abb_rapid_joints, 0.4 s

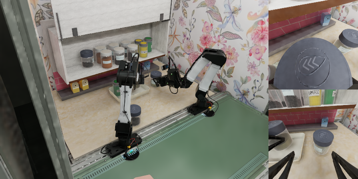R joints 40 76 12 45 41 15, 308 -188 119, 97 -3 -24, -5 -100 -5, 91. L joints -42 109 63 14 -7 -4, 400 -34 114, 71 -48 -51, -57 -82 -1, 85. Camera -668 694 866, 69 -47 -54, -56 -83 0
T_ROB_R: MoveAbsJ [40.3,76.4,12.5,45.4,40.8,14.9], vmax, fine, tool0;
T_ROB_R: g_MoveTo 91.4;
T_ROB_L: MoveAbsJ [-42.2,108.6,63.0,14.3,-6.8,-4.1], vmax, fine, tool0;
T_ROB_L: g_MoveTo 85.2;

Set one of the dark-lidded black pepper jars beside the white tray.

T_ROB_R: MoveAbsJ [44.4,67.4,11.4,32.8,37.6,14.4], vmax, fine, tool0;
T_ROB_R: g_MoveTo 92.0;
T_ROB_L: MoveAbsJ [-42.9,100.7,62.5,7.3,-10.6,-6.7], vmax, fine, tool0;
T_ROB_L: g_MoveTo 65.2;
